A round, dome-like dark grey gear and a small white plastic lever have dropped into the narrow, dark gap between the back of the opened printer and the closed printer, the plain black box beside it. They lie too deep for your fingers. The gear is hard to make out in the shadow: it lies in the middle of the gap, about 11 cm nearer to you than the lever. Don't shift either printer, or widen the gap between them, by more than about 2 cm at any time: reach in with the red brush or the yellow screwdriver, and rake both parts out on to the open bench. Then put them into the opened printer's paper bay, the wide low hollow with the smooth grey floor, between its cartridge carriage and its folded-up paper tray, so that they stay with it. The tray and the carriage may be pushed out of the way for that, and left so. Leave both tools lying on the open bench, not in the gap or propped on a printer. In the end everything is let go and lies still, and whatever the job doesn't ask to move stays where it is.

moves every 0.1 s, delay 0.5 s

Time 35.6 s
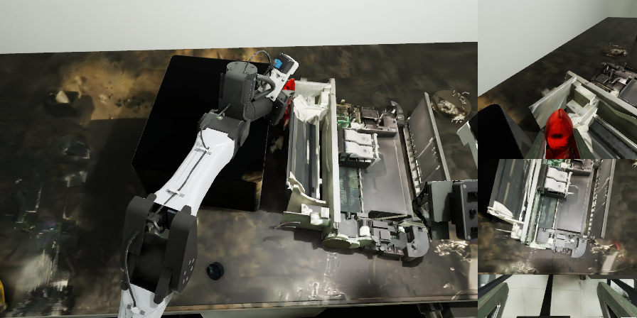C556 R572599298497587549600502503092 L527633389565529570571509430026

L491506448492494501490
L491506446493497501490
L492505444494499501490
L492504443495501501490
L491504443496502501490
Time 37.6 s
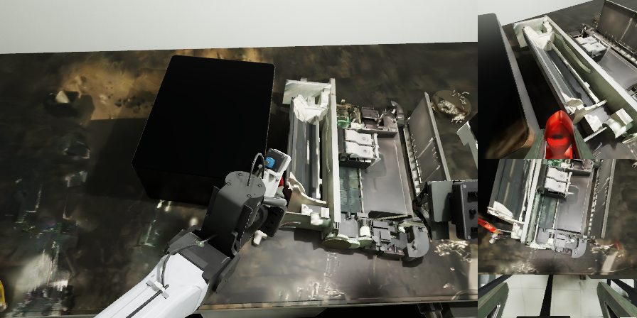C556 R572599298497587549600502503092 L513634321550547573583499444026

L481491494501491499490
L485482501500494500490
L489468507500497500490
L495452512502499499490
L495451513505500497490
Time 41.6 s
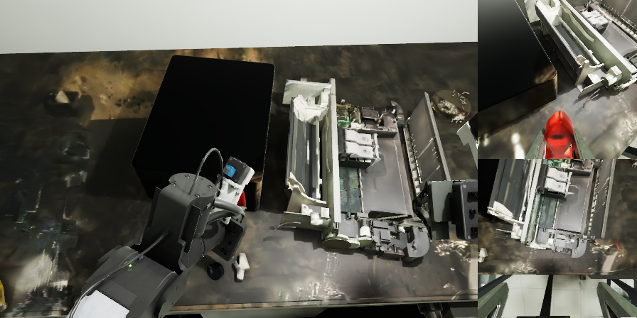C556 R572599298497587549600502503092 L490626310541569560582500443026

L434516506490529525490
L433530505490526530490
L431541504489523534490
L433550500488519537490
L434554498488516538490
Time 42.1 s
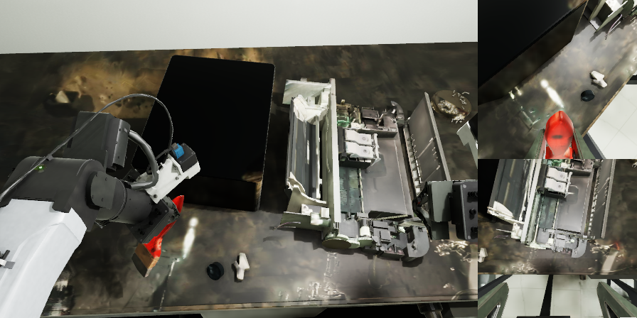C556 R572599298497587549600502503092 L466627308535590525565496424026

L436558495488513538490
L437562489485511538490
L450557486487507530490
L462548485489505522490
L475535485493502515490
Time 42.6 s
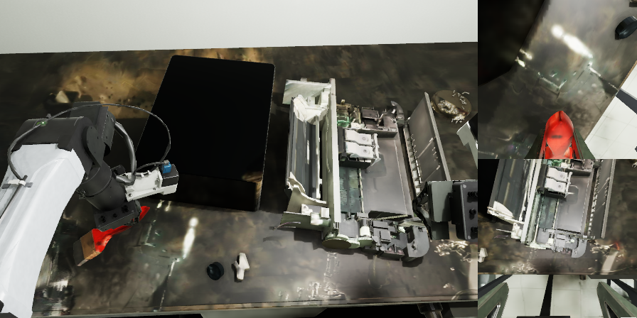C556 R572599298497587549600502503092 L444643313502600504538502408026

L482529486495501510490
L486522486495500508490
L488517486495500506490
L489512486496499506490
L490508487496499505490
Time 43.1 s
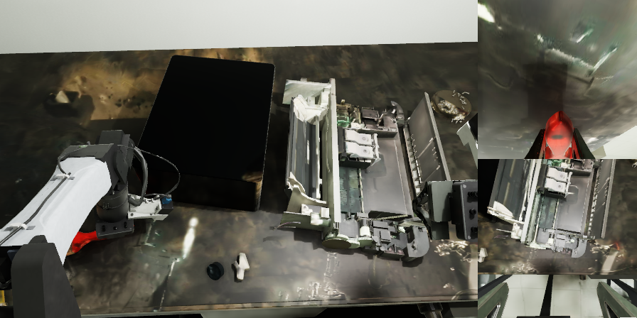C556 R572599298497587549600502503092 L431665314474596495527503404026

L491508487496499504490
L491507487496499504490
L491507487496499504490
L491507487496499504490
L491507487496499504490
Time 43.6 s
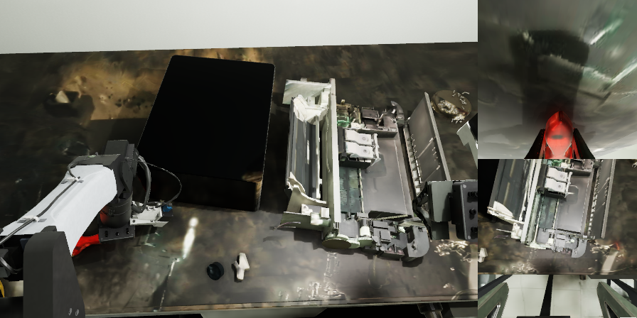C556 R572599298497587549600502503092 L430669314471595495527503404026

L491507487496499504490
L493506489497499503490
L495504493
L496503493
L496503493
L496503493
R487507499499503500500 L496503493498499501527
R475514498499506501500 L496503493498499501527
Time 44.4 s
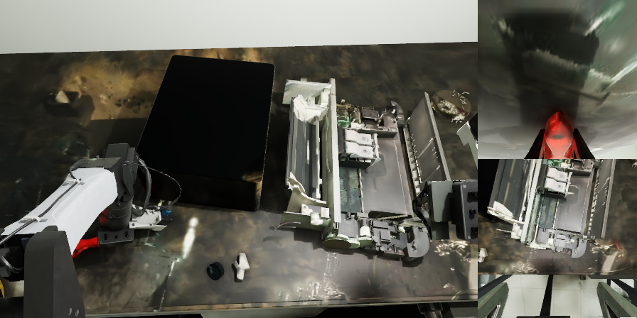C556 R572599298497587549600502503092 L429670312469595494526502404026

R455527494497512501492 L496503493497499501521
R445533490497518501492 L497503493
R440537489497524501491 L497503494
R443538491498529501494 L497503494
R444539494499532501492 L498495494
R443542497498533500494 L498487494
R442543497498533500492 L498468495
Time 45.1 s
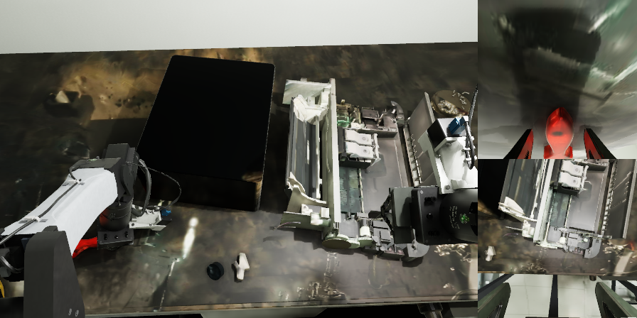C556 R559605297495589546600503505087 L428670312468594494526503404051

R440542497500532501494 L499450499501499500500
R437538499502531502491 L496433507508497495500
R432533501504529504494 L491420513514495490500
R430531502504528504492 L485417509518492481500
R429532500503527504494 L484422504519491474500
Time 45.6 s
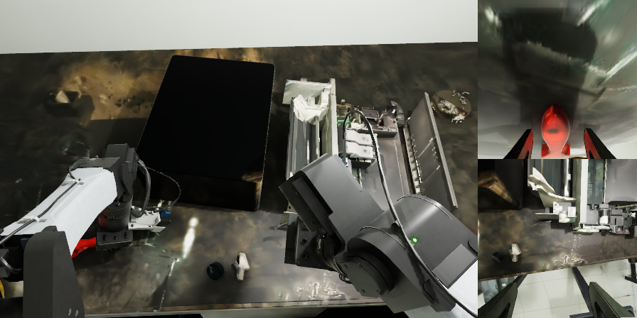C556 R529622292505593538599501484073 L428669310468594490526499404051

R439537502503524504493 L488433501518493472500
R449543503502521504500 L494442502518495473500
R472539506502516503500 L502454505516498479500
R488535509502510503500 L505461507515500484500
R499523507502506502500 L508471508512501490500
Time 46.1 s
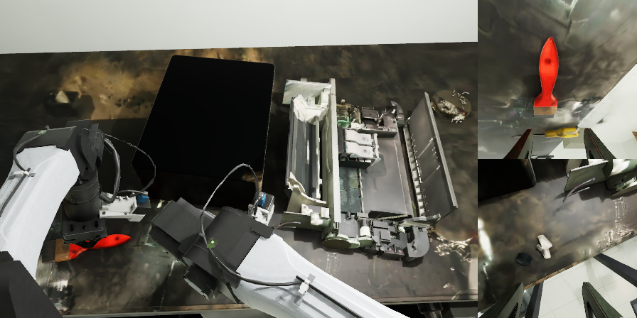C556 R500641289517594529590497456060 L422648306478597487534495406052

R506520503500503499500 L508478508510501493500
R508515502499502497500 L508482507508501496500
R507511502500502497500 L506483506508501497500
R506509502500502497500 L504484506507500498500
R506509502500502497500 L504484506507500498500
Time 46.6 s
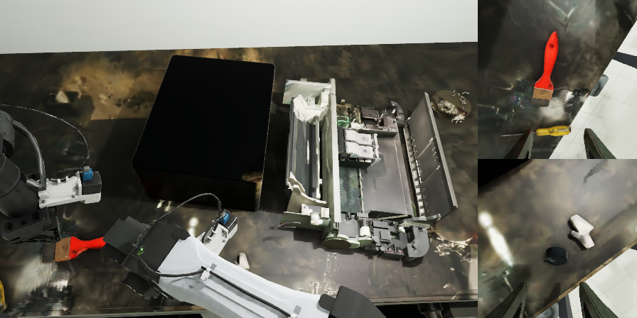C556 R484658290519594528580502440055 L416632304506600497542495409052

R506509502 L504484505507500499500
R506509502 L504484505507500499500
R506509502 L503484505507500499500
R506509502 L504484505507500499500
R506509502 L504484505507500499500
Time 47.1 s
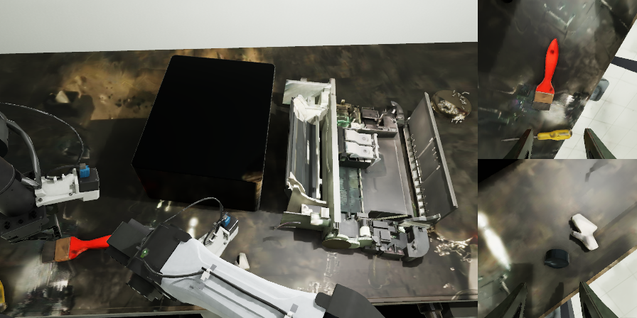C556 R484659290519594528579502439055 L417632304509600499541495409052

R505507502 L504484505507500499500
R505505502 L504484505507500499500
R505505502 L504484505507500499500
R505505502 L503484504506500499500
R504504503 L502486503505500500500
R504504503 L501492501
R504504503 L501496500
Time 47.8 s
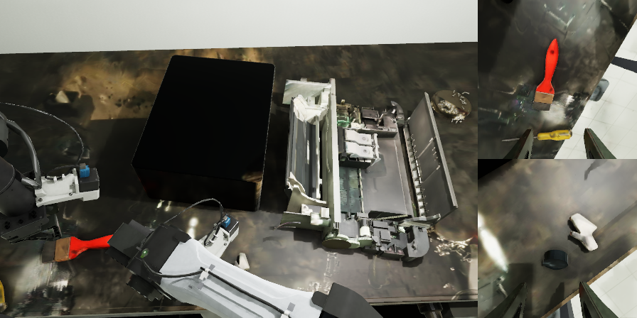C556 R485660290520594527579501439055 L417632304509600499541495409052

R504504503 L501497499
R504504503 L501497499
R504504503 L501497500
R504504503 L501497500
R504503502 L501497499
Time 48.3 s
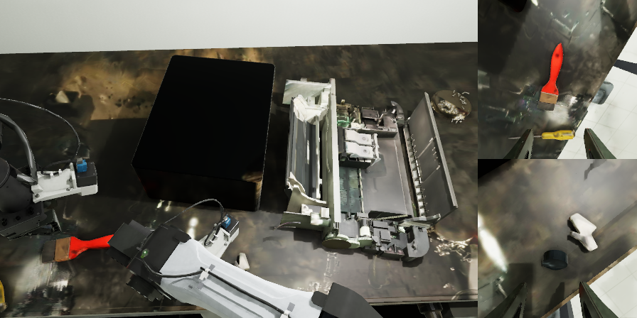C556 R485660290520594527579501439055 L417629305509600504541500409052

R503502502 L501497499
R502501501 L501497500
R502501501 L501497499
R502501501 L501497499
R502506502500501499500 L501497500
R502510503501503500500 L501497499
R504520504500504499500 L501497500
R506526505500505499500 L501497499
R507527505500503499500 L501497499
R508523504 L501497499
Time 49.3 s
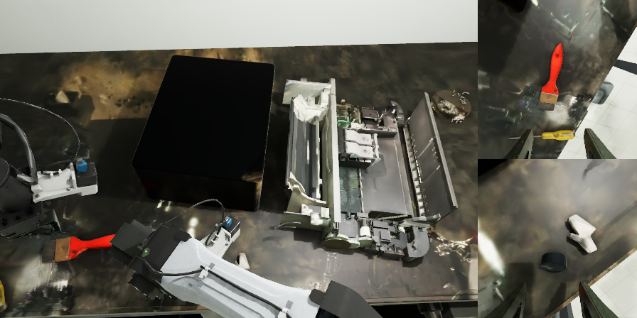C556 R485661290521594527578500438055 L417629305509599504541500409052

R507515501 L501497499
R506510499 L501497499
R506508497 L501497499
R506508497 L500498500
R506509497499500497500
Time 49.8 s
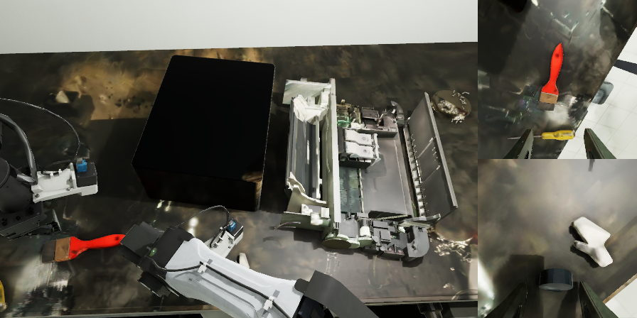C556 R487671293521594526575501434055 L417629305509599504541500409052

R506509497499500497500
R506509497499500497500
R506509497499500497500
R506509498499500497500
R506509498499500497500
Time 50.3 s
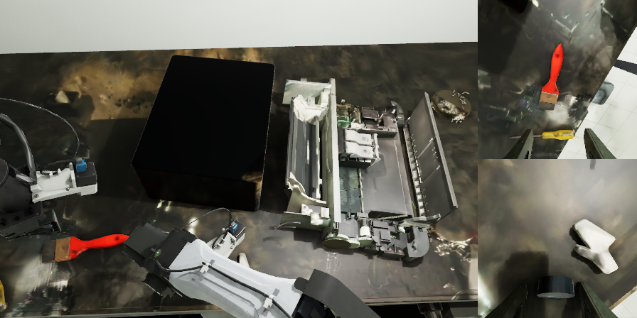C556 R487671293521594527575503434055 L418628305509599504541500409052

R506509497499500497500
R506509497499500497500
R506508498499500497495
R506508498499500497495
R505508498499500498494
R505508498498500498494
R504508497498500498494
R503508497498500498494
R503508498498500499494
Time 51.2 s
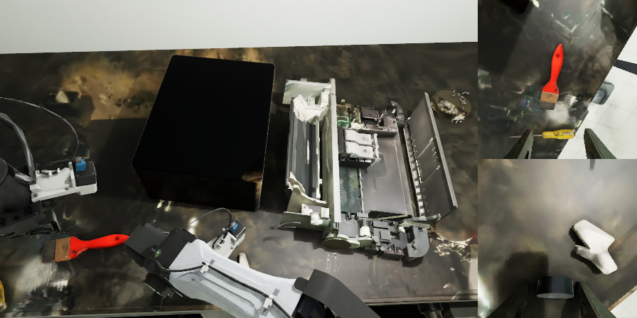C556 R487671293521594527575502434051 L418627305509599505541501409052

R503508498498500499494
R503508497498500499494
R502508497498500499494
R502508497498500499494
R502508497498500499494
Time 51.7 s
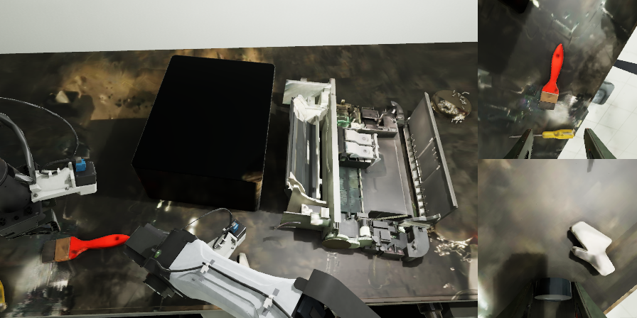C556 R487671293522594527575502434041 L418627305509599505541501409052

R502508497498500499495
R502508497498500499495
R502508497498500499507
R502508497
R502508497
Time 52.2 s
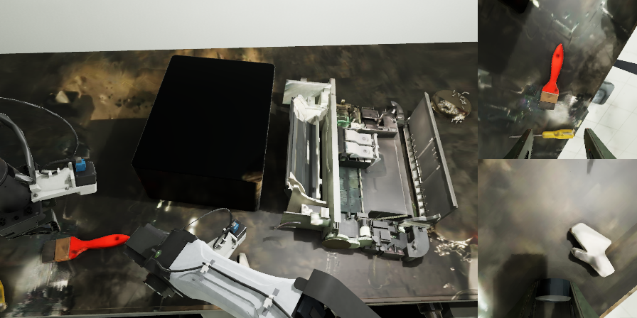C556 R488671293522593528575502434034 L418627305509599505541501409052

R502508497
R502508497
R502508497
R502508497
R502508497
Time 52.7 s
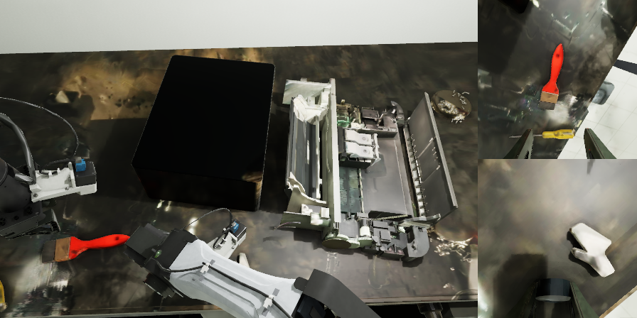C556 R488671293522593528575502434033 L418627305509599505541501409052

R503498497
R505487497
R507463497
R508440499
R502417506502499507500
R501402510505498510500
R515404515506495510500
R529414518506492509500
R549433523505488506500
R560446527505484504500
R571461527505480501500
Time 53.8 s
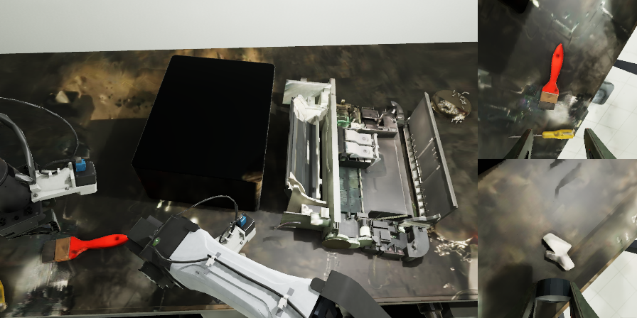C556 R495655291531593522574491433033 L418627305509599505541500409052

R575473526504478499500
R576480524502476497500
R574481522502475497500
R571481522502473497500
R570481521502472498500
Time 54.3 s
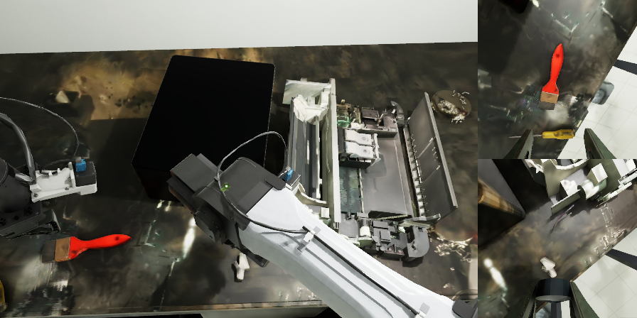C556 R515633302521594528578502438033 L418628305509599505541500409052

R568482521502471498500
R566482521502471498500
R561485523502471498500
R558486528503471499500
R544501535503474500500
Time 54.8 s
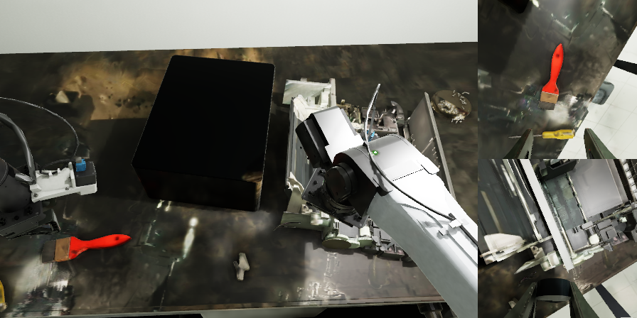C556 R550630316517592534587502451033 L418628305509599505541500409052

R533516537502477501500
R514530534500482502500
R505535531499487502500
R499532525500490502500
R498531519500493502500
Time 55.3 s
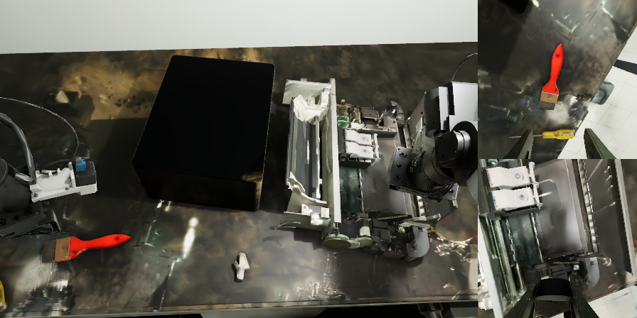C556 R582631326512593536595500470033 L418628305509599505541500409052

R497528512501495502500
R496530505500496502500
R495530501499496503500
R495528501500497503500
R495524501500497502500
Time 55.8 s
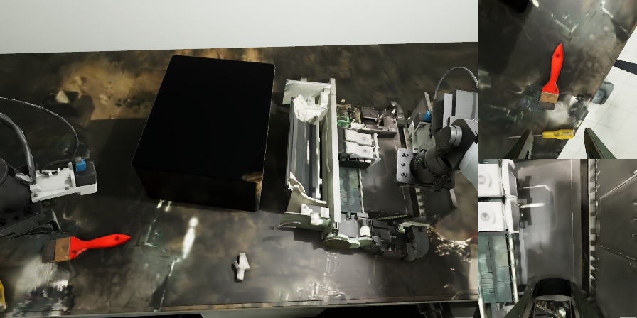C556 R588648336506594533598500482033 L418628305509599505541500409052

R495520501500497502500
R495513501500497502500
R495508501501497502500
R495502502501497502500
R495501502501497502500
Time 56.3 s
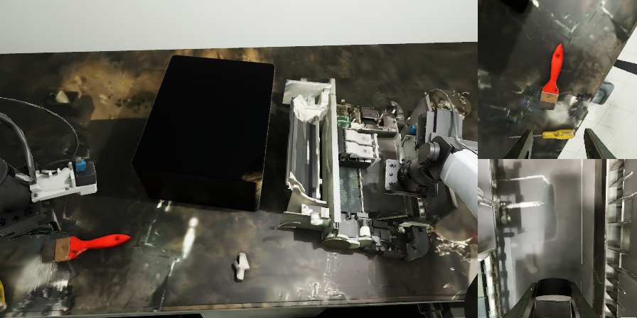C556 R589663338506595532599500483033 L418628305509599505541500409052

R495501502501497502500
R495501502501497502500
R495501502501497502500
R495501502501497502500
R495501502501497502500
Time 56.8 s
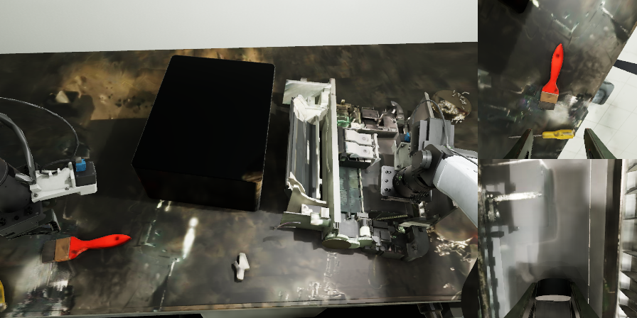C556 R589667338506595531599500483033 L418628305509599505541500409052

R495501502501497502500
R495501502501497502514
R495501502501497502513
R496501502501497501507
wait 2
R499501501
R499491501502498500500
R500480501502498500500
R500457500504498499500
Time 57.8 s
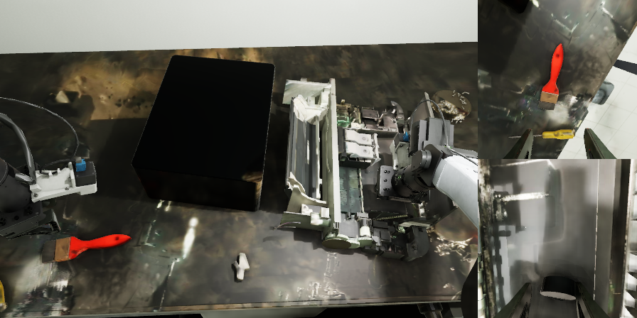C556 R587667338503595531599502484045 L418628305509599505541500409052

R500434501507498499500
R501411506512498498500
R502393514517498497500
R489394505517496497500
R475404493515494498500
R453429476511492499500
R434447469509489499500
R424465458506489500500
R425479452502491500500
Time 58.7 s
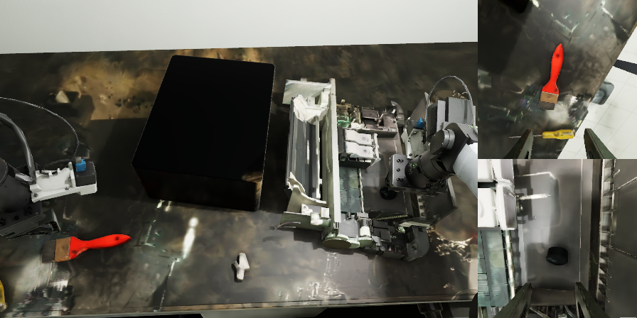C556 R587649335503595530599502483045 L418628305509599505541500409052

R428485451501492500505
R429486451501493500505
R430492452502494501500
R431498454502495501500
R433510458502495502500
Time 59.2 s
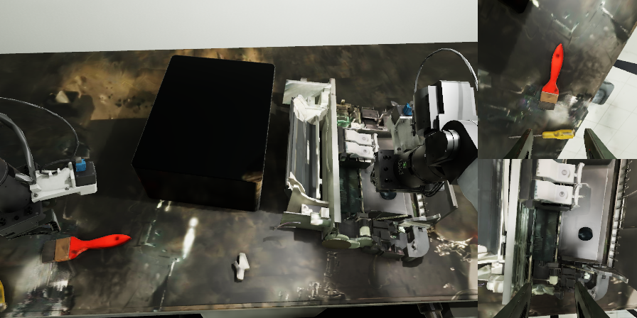C556 R566630323500593536600502497045 L418628305509599505541500409052

R435519462502495502500
R437527467502496502500
R439533470502496502500
R447542478501497501500
R456548483499497500500
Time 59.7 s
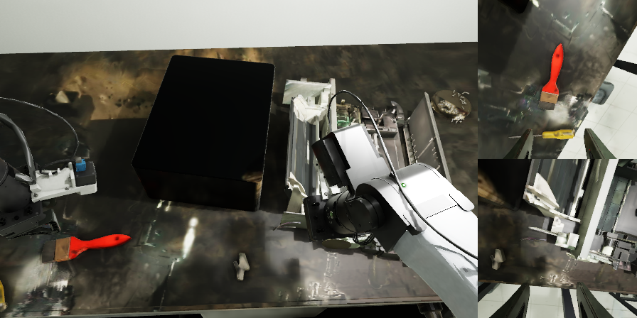C556 R534632304495595532599500514050 L418628305509599505541500409052

R474542494
R487534502
R495521505
R497512504
R498504501
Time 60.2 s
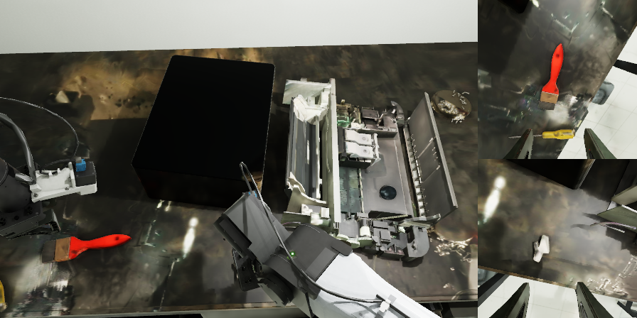C556 R505650291490594532597502526050 L418628305509599505541500409052

R498499501
R499496500
R498496501
R498496501
R498496501
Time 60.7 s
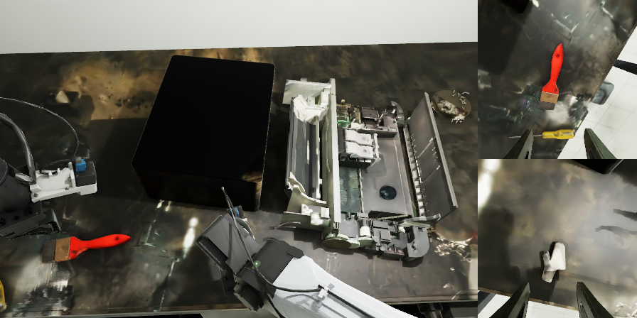C556 R502662292490595531597501525050 L418628305509599505541500409052

R498495501
R498495501
R498495501
R498496501
R498495501
R498495500
R498496500
R498496501
R498496500
R498496500
R498496500
R498496500
R498496500
R498496501
R499496501
R499496501
R499496500
R499496500
R499496501
R499501502
R498505504
R499516505501498500500
R500526507
R503531505498498497500
R505529504497498497500
R505520502498498498500
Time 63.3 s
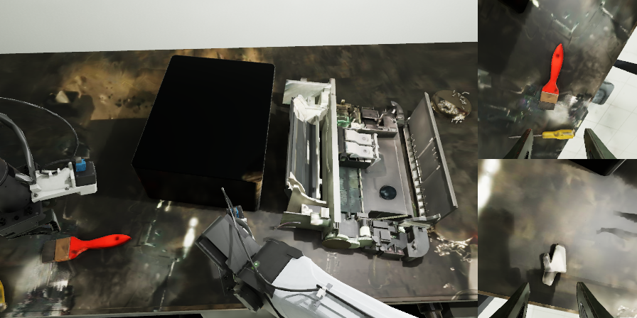C556 R501662293490594532597502525050 L418628305509599505541500409052

R505514499
R504509497
R504507497
R504508497497499499500
R504508497497499498500
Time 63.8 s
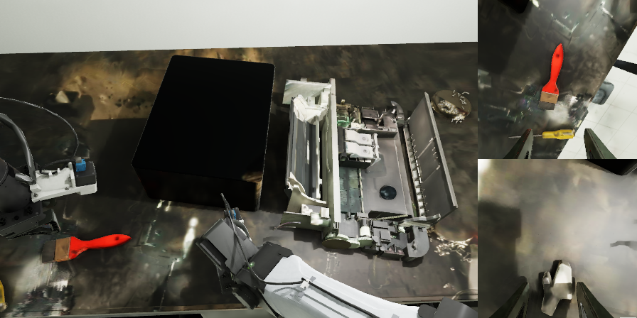C556 R500671296489593534597502526050 L418628305509599505541500409052

R504508496497499498500
R504507497497499499500
R504507497497499499500
R504507497497499499500
R504507497497499499500
R504507497497499499500
R504507497497499499495
R504507496497500499495
R503507496497500499494
R502507495497500499494
R502507495497500499494
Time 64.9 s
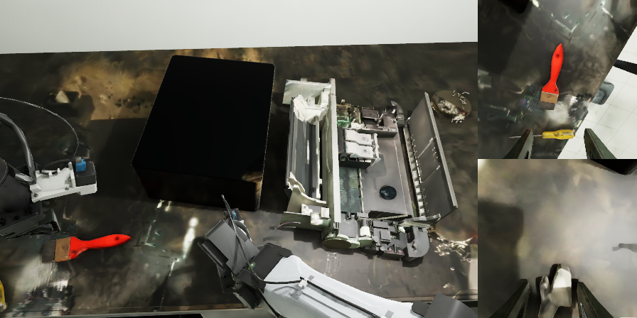C556 R500671296488593534596502527050 L418628305509599505541500409052

R502507495497500499494
R502507495497500499494
R502507495497500499494
R502507495497500499494
R502507495497499499494
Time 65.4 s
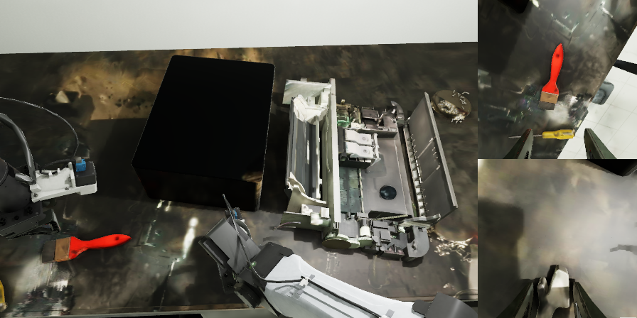C556 R501671297488593534596502527041 L418628305509599505541500409052

R503507495497499499494
R503507495497500499494
R503507495497500499494
R503507495497500498494
R503507495497500498495
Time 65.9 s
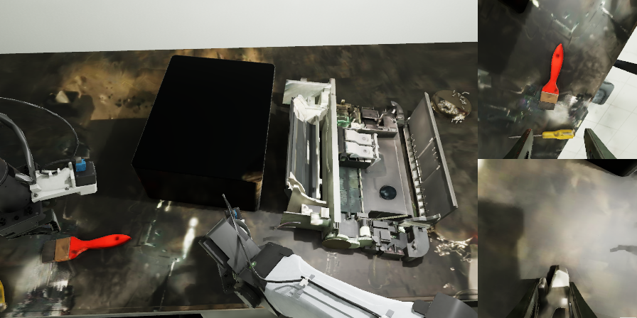C556 R501671297488593535596502527029 L418628305509599505541500409052

R503507495497500499495
R502507495497499499507
R502507495497499499500
R503507495497500499500
R503507495497500498500
